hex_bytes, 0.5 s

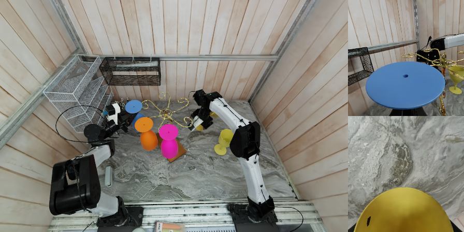R 161 700 510, -6 99 11, -66 -12 74, 81. L -181 485 424, 80 -20 56, 59 12 -80, 11. Camera 801, 0 77 63, 100 0 0

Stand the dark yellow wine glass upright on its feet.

6E98596A95C1965B9E30F800800800800800800F0F
